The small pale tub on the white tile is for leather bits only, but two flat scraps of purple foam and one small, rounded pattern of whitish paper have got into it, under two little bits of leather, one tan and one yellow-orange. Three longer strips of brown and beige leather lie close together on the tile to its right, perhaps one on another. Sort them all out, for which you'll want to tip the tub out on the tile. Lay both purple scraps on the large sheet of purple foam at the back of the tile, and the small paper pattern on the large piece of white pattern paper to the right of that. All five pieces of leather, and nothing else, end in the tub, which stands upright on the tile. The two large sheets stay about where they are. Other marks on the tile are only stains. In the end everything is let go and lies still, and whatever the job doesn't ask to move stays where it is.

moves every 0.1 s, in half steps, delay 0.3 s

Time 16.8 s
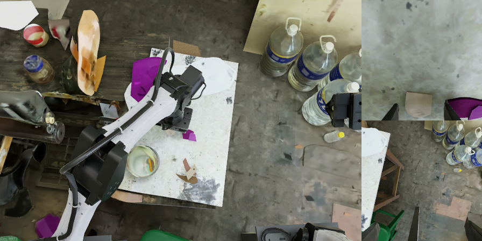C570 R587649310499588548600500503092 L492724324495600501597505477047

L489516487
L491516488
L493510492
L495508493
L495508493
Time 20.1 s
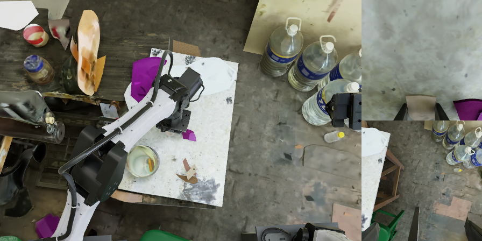C570 R587649310499588548600500503092 L490725323494600500597506476028

L504492505
L507450511510500494500
L511408518518500489500
L534392566533500480500
L558388615546500469500
L569414644551500467500
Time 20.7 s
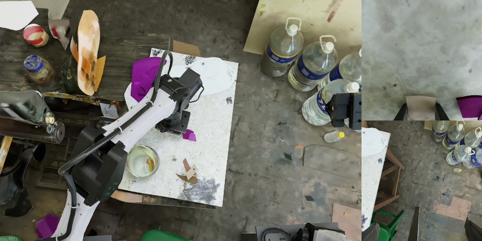C570 R587649310499588548600500503092 L490725322493600499597507476028

L569448653549500468500
L566492649543500474500
L564522641535500479500
L547548606524500486500
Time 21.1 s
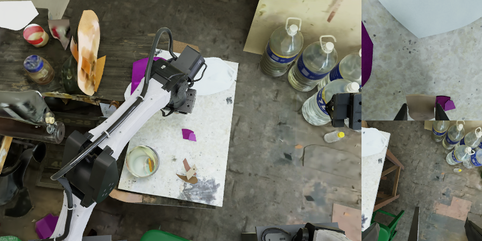C570 R587649310499588548600500503092 L499707339510597522597496477028

L535558576519502490500
L518554541512502495500
L509550521505502499500
L500558504
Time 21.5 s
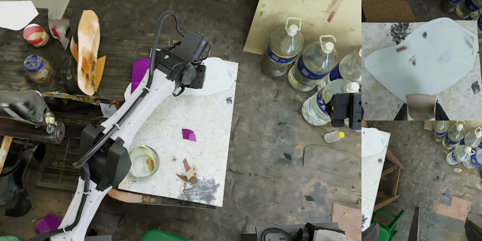C570 R587649310499588548600500503092 L508710359521589540596488476028

L499556502
L499554502
L497550501
L499540502
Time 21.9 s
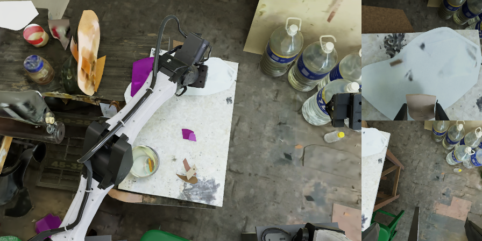C570 R587649310499588548600500503092 L510715363523587544596487475028

L497532501
L500524504
L499524502
L501522503
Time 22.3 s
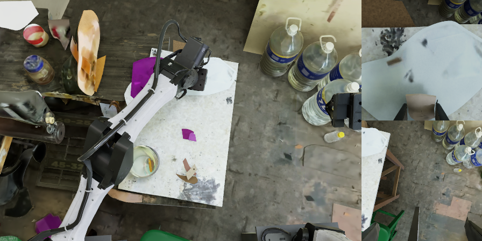C570 R587649310499588548600500503092 L510719363523587543596487475028

L499524502
L499522502
L497522501
L497516501
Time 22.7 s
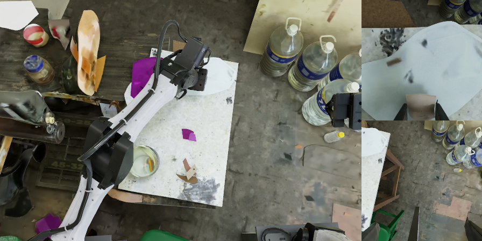C570 R587649310499588548600500503092 L510719363523587544596487475028

L499508502
hold
L501494503
L501494503
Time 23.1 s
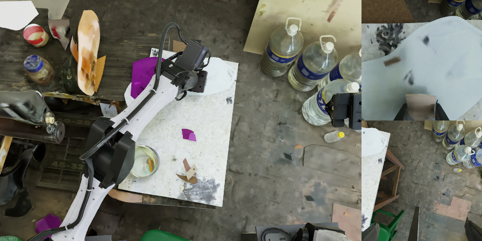C570 R587649310499588548600500503092 L510722363522588543596488475028

L501494503
L501494503
L501494503
L501494503
L501494503
L501494503
L498474483500512504524
L497452466497524510524
L495450437493550519512
L499440421495570520500
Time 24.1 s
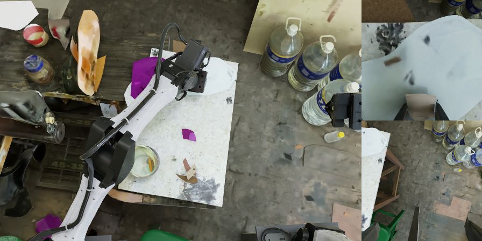C570 R587649310499588548600500503092 L510723363522588543596488474034

L504434410495584520500
L505440404494590522500
L509454397493594524500
L513464390491598523500
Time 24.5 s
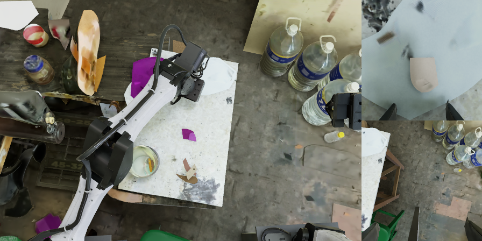C570 R587649310499588548600500503092 L505723354518593531589497455052

L511466389490598525500
L509464392490598522500
L506466397490598522500
L503472398491596523500
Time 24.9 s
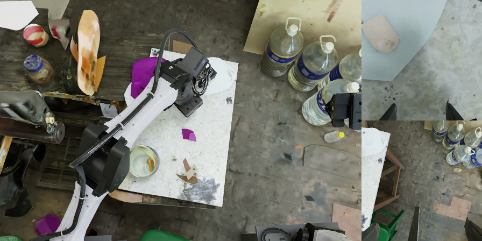C570 R587649310499588548600500503092 L503720340513598515562504421052

L501494415491592523500
L498512432493588524500
L496514459495562516500
L493516473497538510500
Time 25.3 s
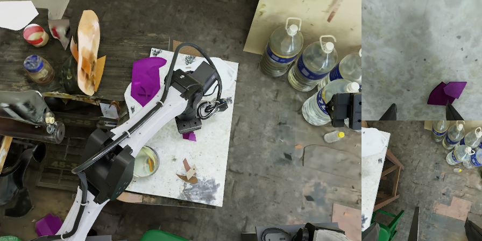C570 R587649310499588548600500503092 L503721325504600502518501402052

L492516482496518507500
L493516484497510505500
L497516489498506503500
L496520491
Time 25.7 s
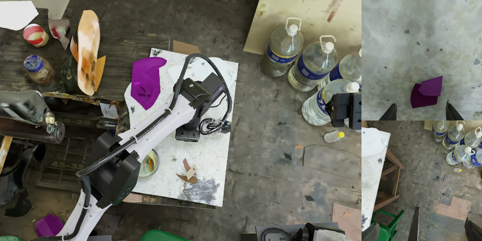C570 R587649310499588548600500503092 L503723320497600500489500401052

L495522493
L495526493
L496524491
L495520488
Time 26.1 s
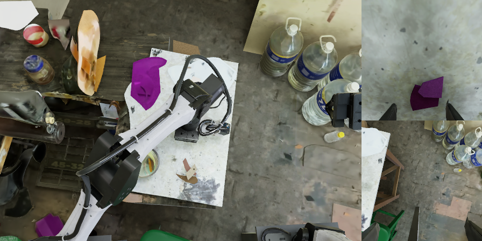C570 R587649310499588548600500503092 L503724321497600501487501401052

L497514489
L497512489
L497512489
L497512489
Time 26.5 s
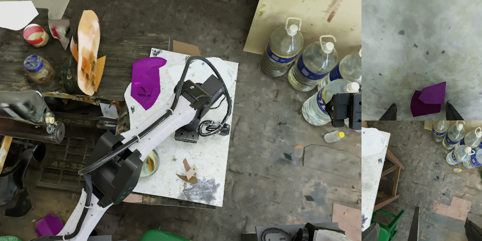C570 R587649310499588548600500503092 L503726321496600501486500401052

L497510489
L496510491
L497506494
L497506494
L497506494
L497506494
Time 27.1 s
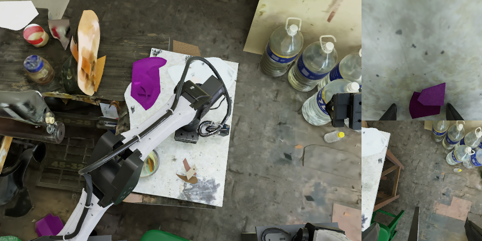C570 R587649310499588548600500503092 L503726320496600500486500401052

L496506495
L496506495
L496506495
L496506495
L496506495
L497506494
L496504495497500501495
L496504495497500501495
L496502495497500501493
L499502495497500501493
L499502495497500501493
L498500496497500501493
L499496497498500499493
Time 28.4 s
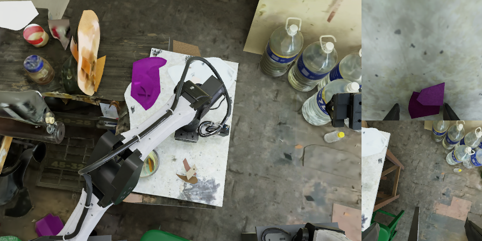C570 R587649310499588548600500503092 L503726320496600500486499401044

L501490498498500499493
L501490498498500499493
L501490498500500500493
L503490499500500500495
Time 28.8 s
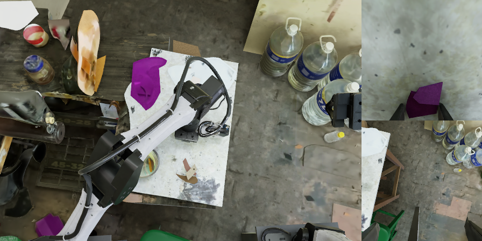C570 R587649310499588548600500503092 L503726320496600500486499401034

L503492499498500499495
L500490500498500499507
L501490498
L504492500
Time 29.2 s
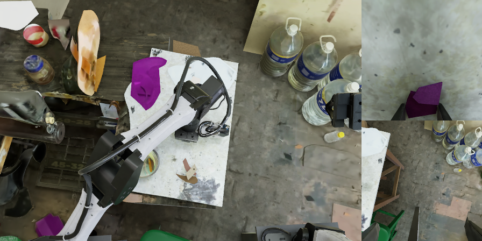C570 R587649310499588548600500503092 L503726320496600500486499401033

L505492503
L507492504
L509492505
L509492505
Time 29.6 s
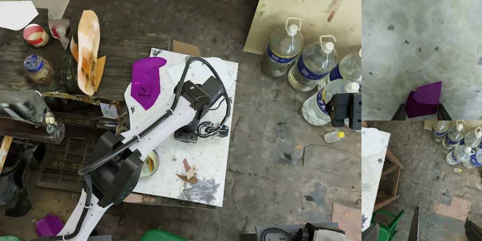C570 R587649310499588548600500503092 L502726319494600499486498401033

L508492507
L506494506
L504496505
L502498501
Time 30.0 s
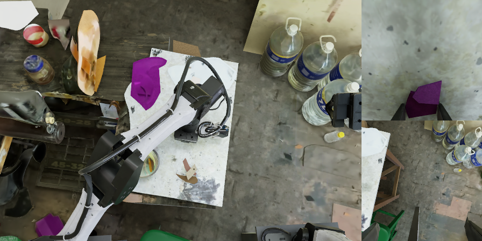C570 R587649310499588548600500503092 L502726319495600498485498401033

hold
L494490503
L488482505
L478460506503500499500
L469438510504498498500
L450412538513490494500
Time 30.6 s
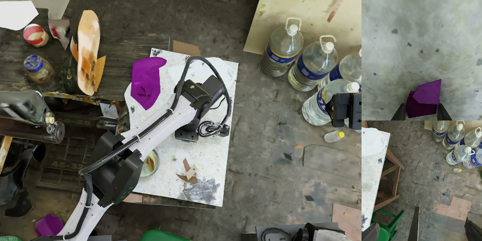C570 R587649310499588548600500503092 L503725320495600499485498401033

L439386566520484489500
L424394599526480487500
L418416621529480486500
L414440628528480491500
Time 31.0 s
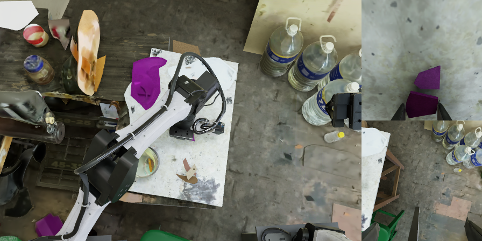C570 R587649310499588548600500503092 L497722322495600497488497401033

L413452627527482493500
L416472625524482495500
L414498617517482498500
L432532585511488502500
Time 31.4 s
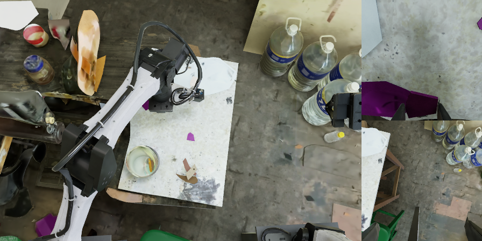C570 R587649310499588548600500503092 L484709341503599510501510401033

L454552556508492502500
L478550526
L490552501
L492550491494500506500
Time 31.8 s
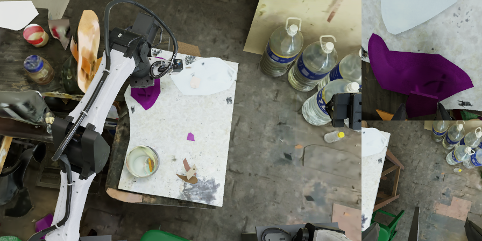C570 R587649310499588548600500503092 L472709360505598521512520403033

L492538493
L493532496
L492534493
L492526491
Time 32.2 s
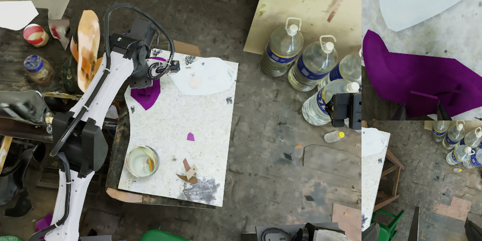C570 R587649310499588548600500503092 L470716362505597522513521403033

L492514493
L492506493
L493502496
L493502496
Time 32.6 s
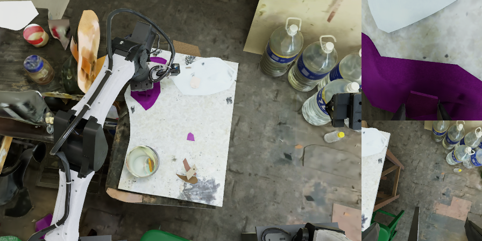C570 R587649310499588548600500503092 L470720362505598521513520403033

L493500496
L494498499
L496492500
L496490502
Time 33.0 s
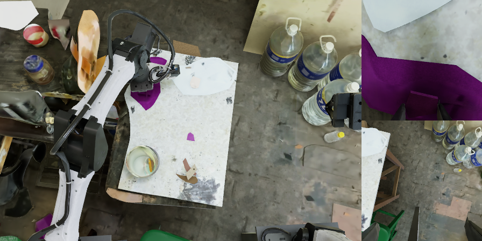C570 R587649310499588548600500503092 L470721361505598520513520403033

L499490502
L501486503
L501486503
L502486504
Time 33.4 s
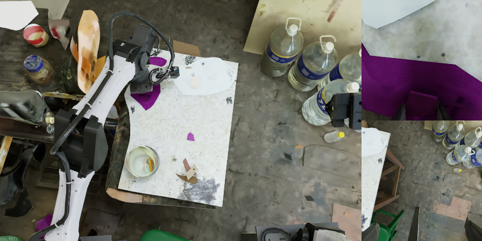C570 R587649310499588548600500503092 L469723361503598520512519403033

L514462487501502498514
L526438471499504502513
L559442435494510503507
L590456411494514503500
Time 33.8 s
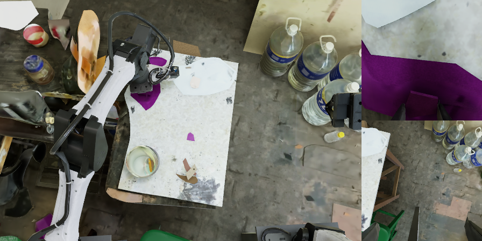C570 R587649310499588548600500503092 L469722361503598520512520403035

L608480389489516503500
L603502374483514506500
L593516376479512509500
L587516377479510509500
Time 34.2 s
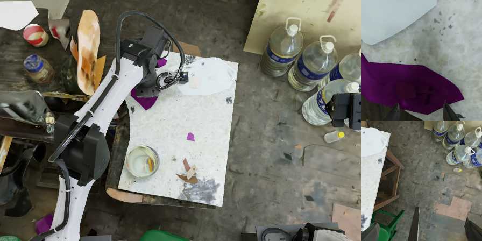C570 R587649310499588548600500503092 L478714351502598518505518402045

L587516382482508508500
L586516383482508508500
L564534410484506507500
L542554439486502504500
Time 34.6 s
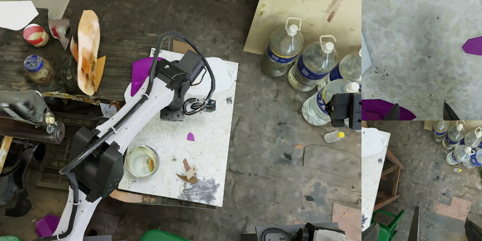C570 R587649310499588548600500503092 L495715331499600509493509401045

L516560465486498504500
L500560479488496505500
L498556487489496503500
L496554491489496503500
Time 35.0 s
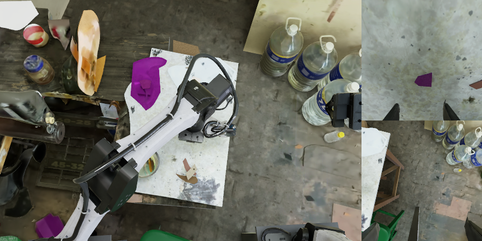C570 R587649310499588548600500503092 L506717318497600504486504401045

L495552493489496503500
L497552494489496503500
L494556494488496505500
L493560496488496505500
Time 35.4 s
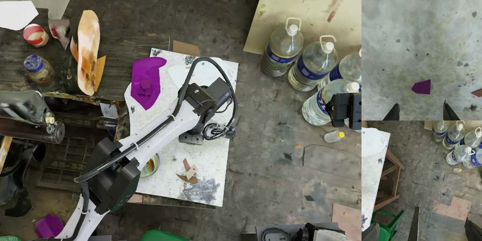C570 R587649310499588548600500503092 L506719317497600504486504401045

L491560495487496506500
L491556492487496506500
L492550491488496505500
L493546492488496505500
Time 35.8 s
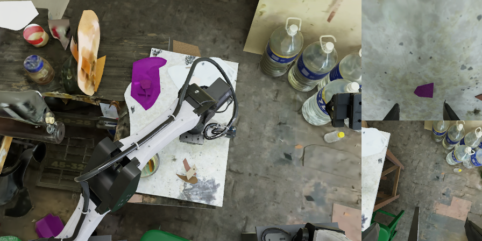C570 R587649310499588548600500503092 L507720318498600505486505401045

L492546491488496505500
L492546491488496505500
L493538492489498503500
L497524494494498503500
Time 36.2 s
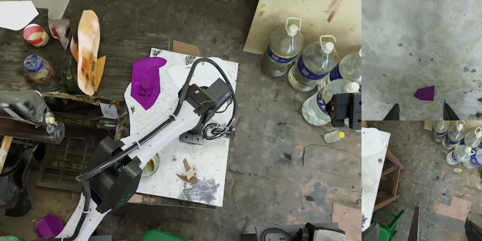C570 R587649310499588548600500503092 L506722318497600504486504401045

L499510497
L499506497
L499506497
L499506497
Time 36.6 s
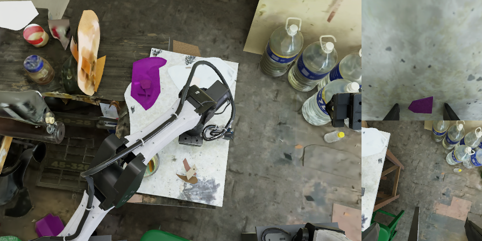C570 R587649310499588548600500503092 L506726317496600500487500401045

L499506497
L501506498
L501506498
L501506498
L500506500
L500506500
L500506500
L501504498497500501495
L501504498497500501495
L501502498500502500493
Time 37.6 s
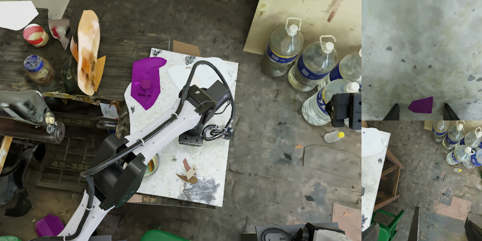C570 R587649310499588548600500503092 L506726317496600500488500401045

L499502497500502500493
L496502495497502501493
L496500495497502501493
L496496495499502502493
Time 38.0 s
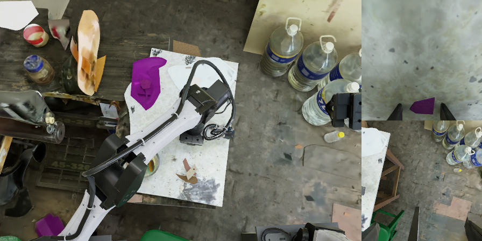C570 R587649310499588548600500503092 L506726318496600500488500401037

L498490496500502500493
L498490499500500500493
L497490498500500500493
L498490499500500500493
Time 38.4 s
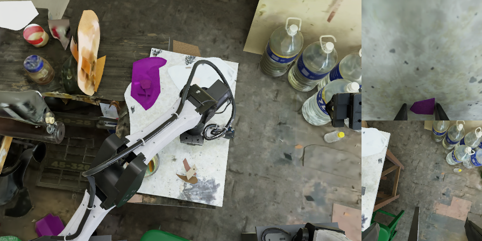C570 R587649310499588548600500503092 L506726318496600500488500401027

L498492499500502500495
L498492499500502500507
L498492499
L498492499
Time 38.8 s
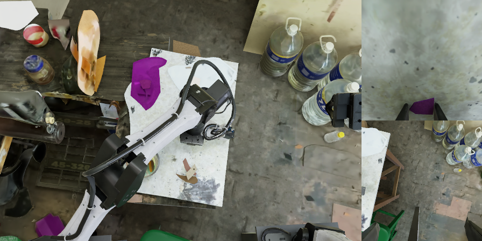C570 R587649310499588548600500503092 L506726318496600500488500401026

L498492499
L498492499
L498492499
L500492500
L502492501
